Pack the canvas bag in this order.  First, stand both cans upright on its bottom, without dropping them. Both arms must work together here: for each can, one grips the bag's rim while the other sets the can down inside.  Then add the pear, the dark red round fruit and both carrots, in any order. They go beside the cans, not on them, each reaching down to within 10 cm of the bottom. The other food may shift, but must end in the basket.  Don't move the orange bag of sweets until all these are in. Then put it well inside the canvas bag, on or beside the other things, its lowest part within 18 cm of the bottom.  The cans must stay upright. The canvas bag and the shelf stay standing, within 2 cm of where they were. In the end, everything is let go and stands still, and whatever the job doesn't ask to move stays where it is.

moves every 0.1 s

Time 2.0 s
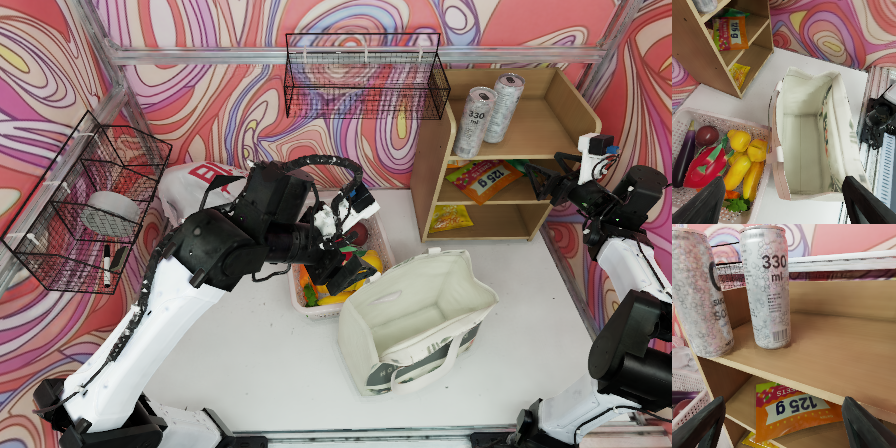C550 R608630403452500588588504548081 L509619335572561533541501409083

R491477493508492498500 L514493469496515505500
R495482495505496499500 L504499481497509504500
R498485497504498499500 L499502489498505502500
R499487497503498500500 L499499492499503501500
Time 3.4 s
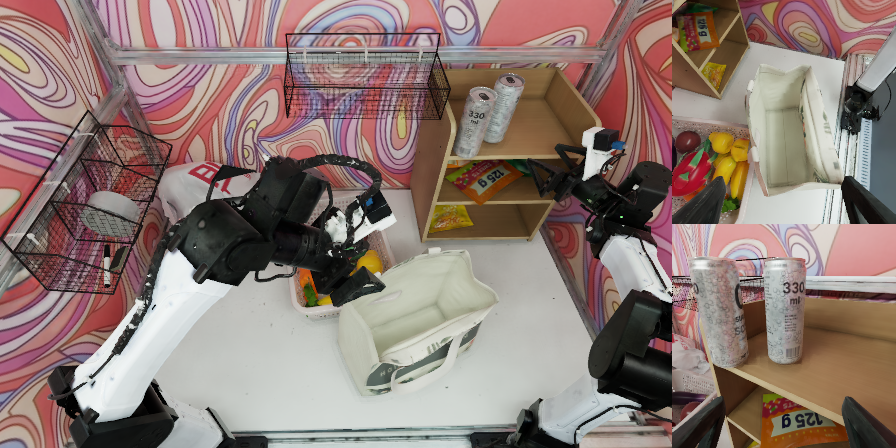C550 R606625402448496585585500553081 L511618329573565524532499405082

R489498517
R485498525
R483506533
R484515537496501502500
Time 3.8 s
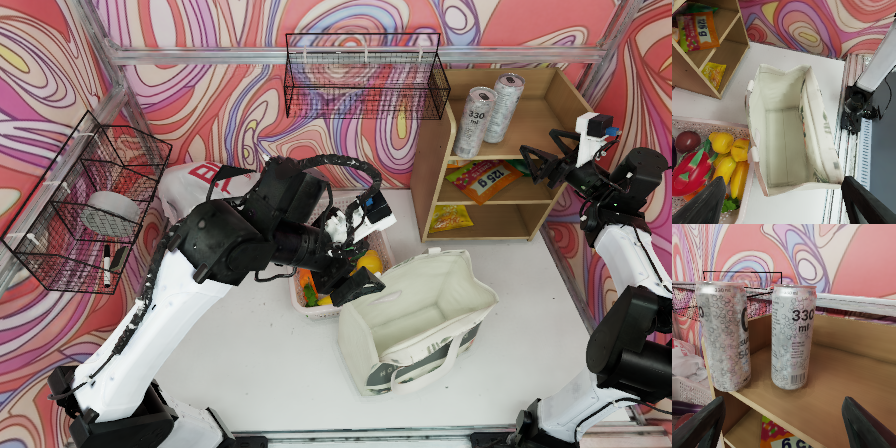C550 R601620407446492584584496554081 L511618329573565524532499405082

R487519538495502503500
R487517537495503502500
R487513536496503502500
R487511534496503501500
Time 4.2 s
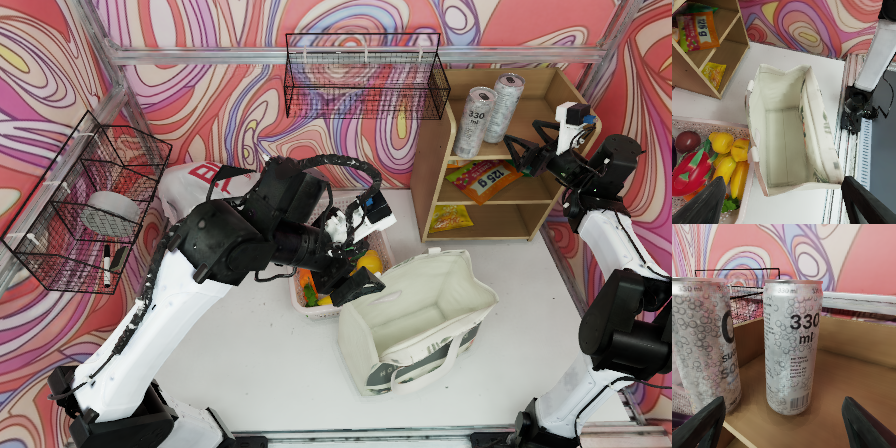C550 R596620417446492584584498554081 L511618329573565524532499405082

R487513533496502501500
R488515531495502501500
R489517530495502501500
R490518528495502501500
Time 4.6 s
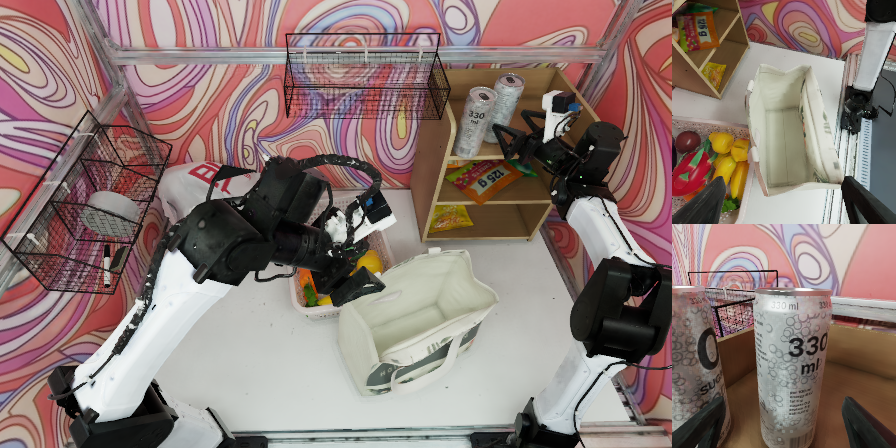C550 R592619424446492584584498554081 L511618329573565524532499405082

R490517528496502501500
R490517527496502500500
R489517526496502500500
R492518520496502500500
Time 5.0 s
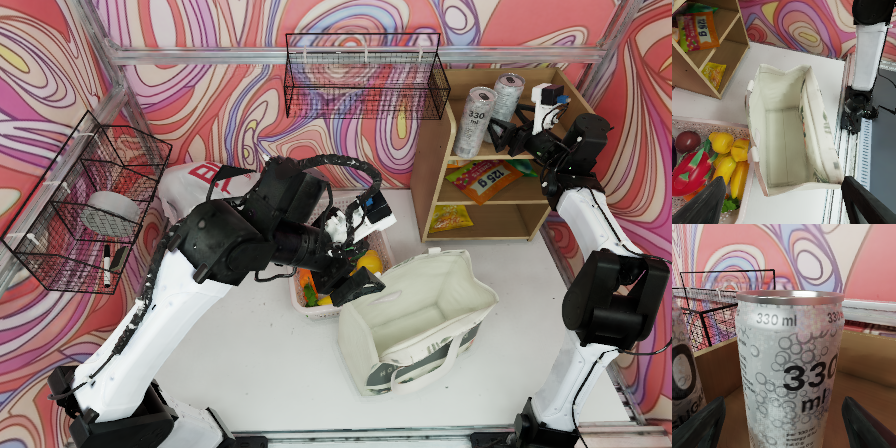C550 R589619430446492584584499554081 L511618329573565524532499405082

R495518514496502500500
R499518510496502500460
R499517509496501500460
R499516509497501500473
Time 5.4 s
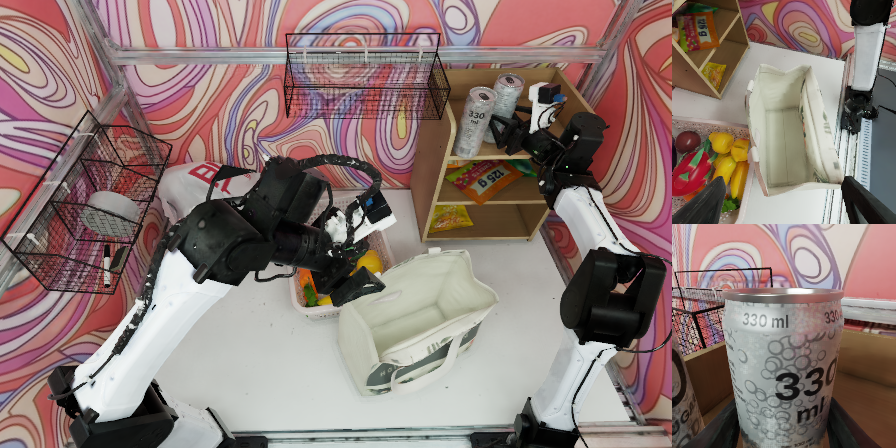C550 R589619431448493585585499552056 L511618329573565524532499405082

R498517508497500499480
R498516508497500499480
R498516507497500499480
R498516506497500500490
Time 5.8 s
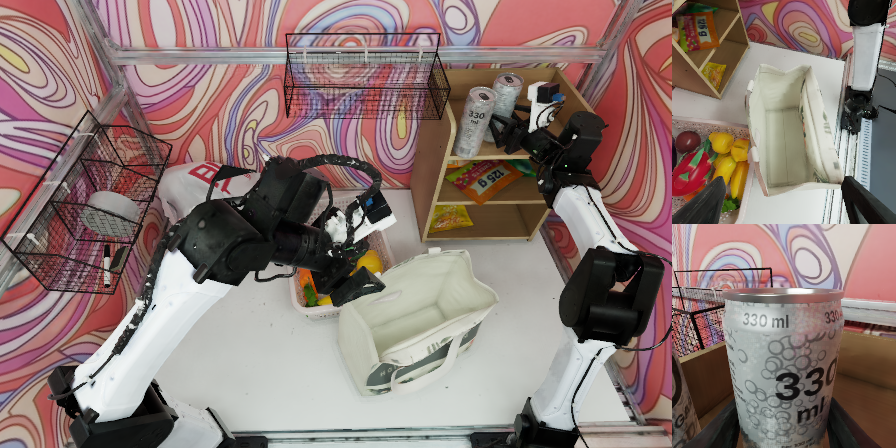C550 R589619432447492585585498553056 L511618329573565524532499405082

R499516505496500500490
R499515504496500500490
R499515504495500500490
R500515503495500500490
R500515503495500500490
R503506498495500501490
R506498492495500501490
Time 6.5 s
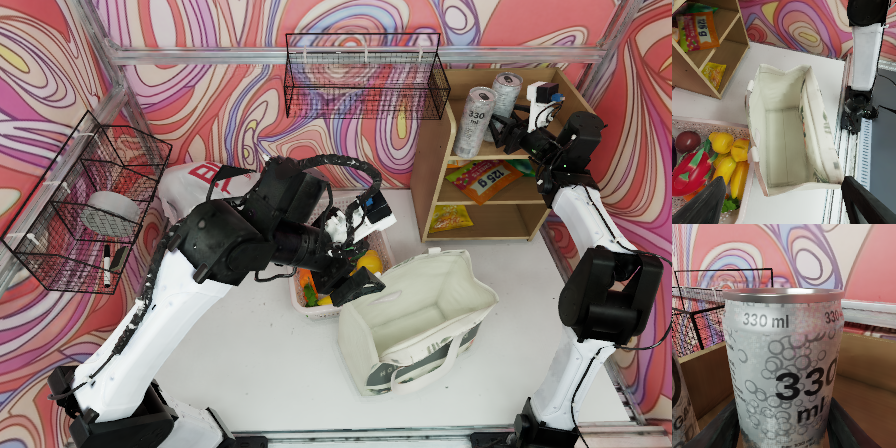C550 R589619432447492585585498553056 L511618329573565524532499405082

R509490487495500501490
R511482482496500501490
R509483482496500500490
R508483482
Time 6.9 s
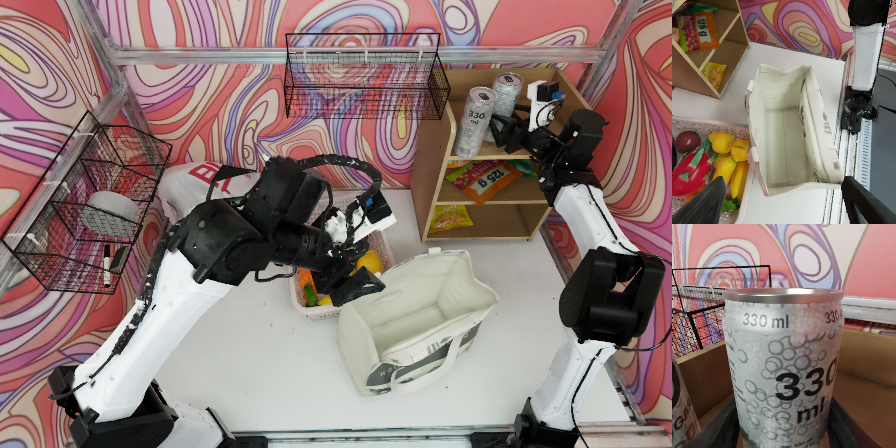C550 R589619432448495585585499552056 L511618329573565524532499405082

R507483483
R507483484
R507483485
R507483485
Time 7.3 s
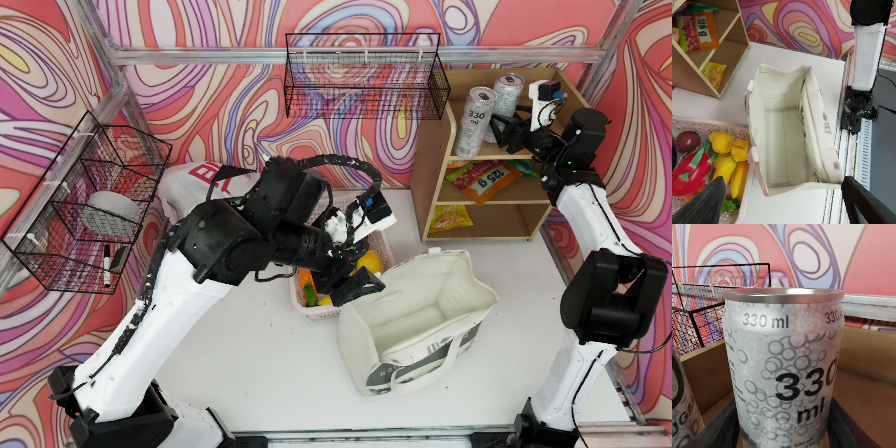C550 R590619431448497585585500552056 L511618329573565524532499405082

R505484487
R503484490
R500484493504500501490
R498485495505499500490
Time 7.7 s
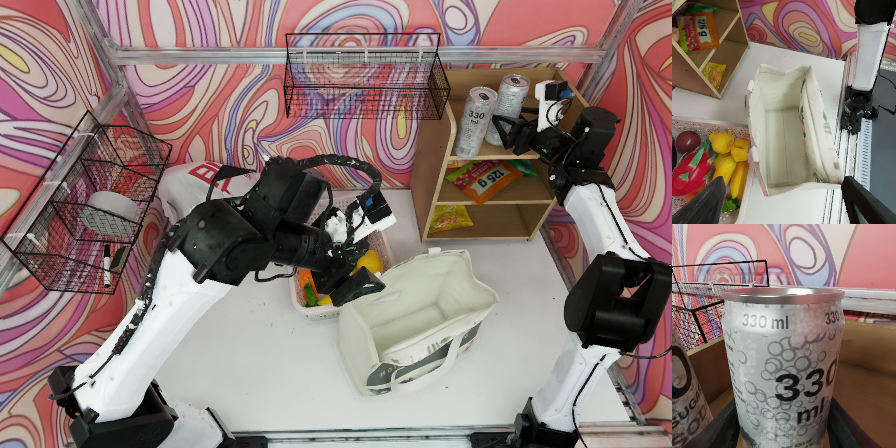C550 R592619429448500585585503552056 L511618329573565524532499405082

R497485496506499500490
R497485496506499500490
R497485496506500500490
R497486497506500500490
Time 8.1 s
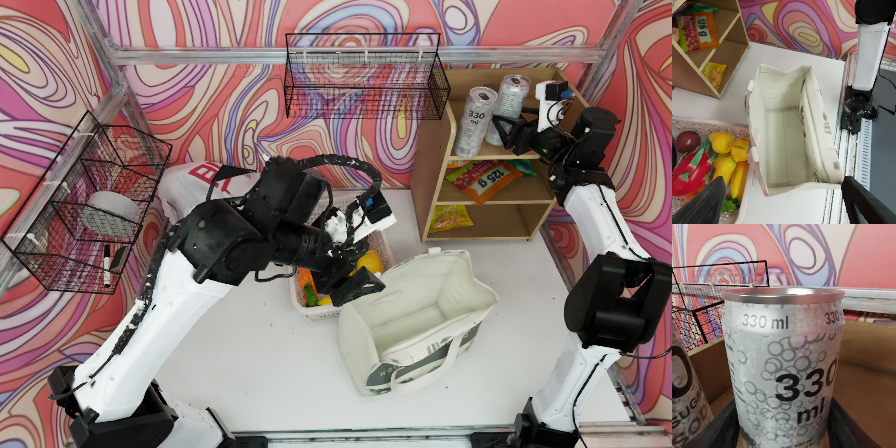C550 R592619428448500585585504552056 L511618329573565524532499405082

R497486497506500499490
R498486498505500499490
R498486498505500499490
R499487498505500499490
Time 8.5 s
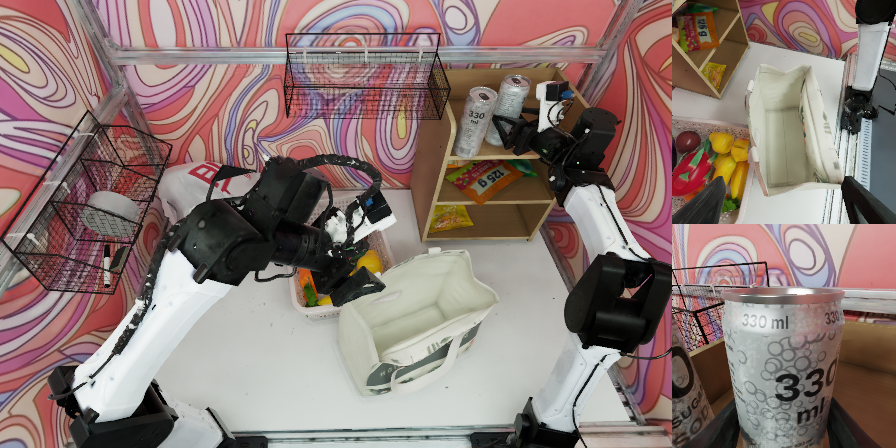C550 R592619428448499585585504552056 L511618329573565524532499405082

R499487498505500498490
R500489498504500499490
R500491498503500499490
R500493498
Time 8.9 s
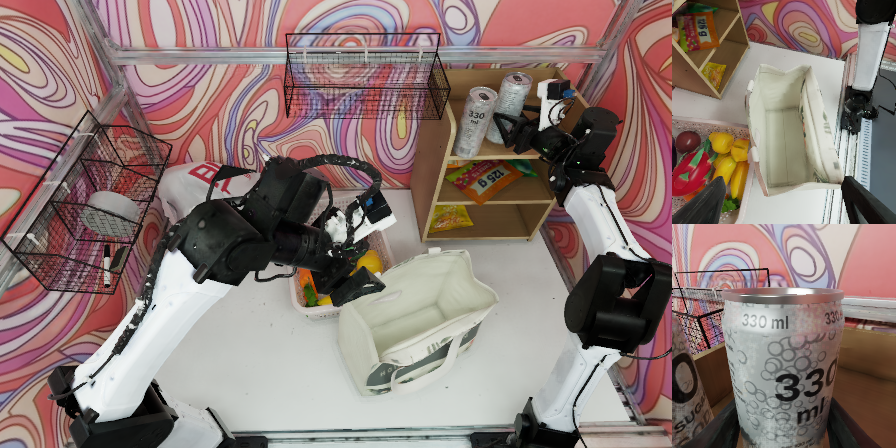C550 R592617428448497585585502552056 L511618329573565524532499405082

R499494499
R499496499
R500498500
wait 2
R505496486500499499490
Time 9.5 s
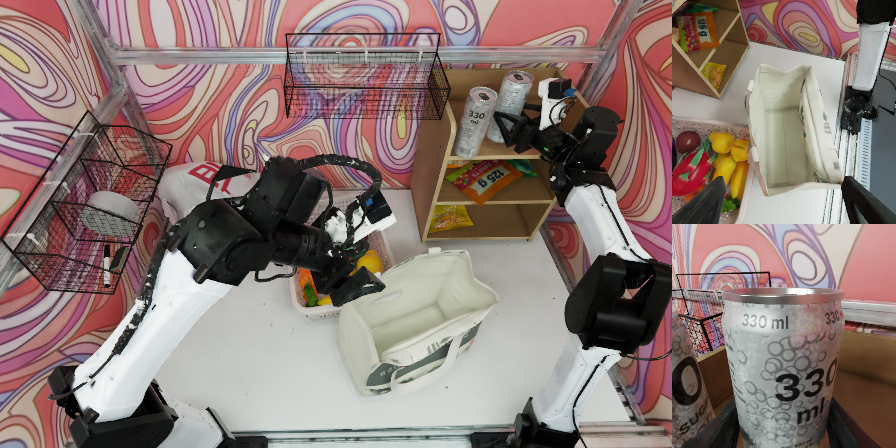C550 R591616428448496585585501552056 L511618329573565524532499405082

R511494472500498499490
R507495449500496499490
R504501433499495500490
R486510429499492500490
